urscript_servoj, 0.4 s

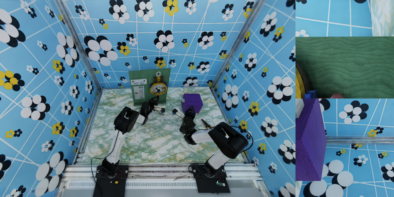R joints 34 95 25 70 62 -89, 363 -239 172, 88 -47 0, 0 -1 100, 28. L joints -29 135 70 64 6 90, 521 -6 99, 82 -58 -3, -3 1 -100, 39. Camera -129 66 893, 64 1 -77, 0 -100 -2
servoj([0.5950, 1.6528, 0.4370, 1.2150, 1.0749, -1.5610]) # right
rq_move(177) # right
servoj([-0.4982, 2.3541, 1.2267, 1.1164, 0.1020, 1.5770]) # left
rq_move(148) # left

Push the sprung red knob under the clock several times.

rq_move(175) # right
servoj([-0.5065, 2.3562, 1.2297, 1.1165, 0.0920, 1.5765]) # left
rq_move(151) # left
